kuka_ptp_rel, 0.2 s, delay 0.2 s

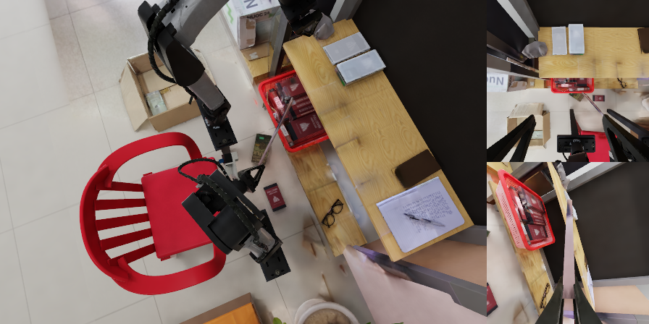R joints 113 114 32 -28 80 41, 79 6 489, 93 34 -16, 26 -28 92, 12. L joints 13 78 98 -83 6 11, 279 277 766, 47 -1 -88, 0 -100 1, 93. Camera -26 -98 1232, 8 19 -98, 93 -37 0

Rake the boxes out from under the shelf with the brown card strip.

R: PTP_REL {A1 -4.54, A2 -0.38, A3 0.70, A4 5.50, A5 -0.22, A6 -0.19}
R: GRIP(0.0)
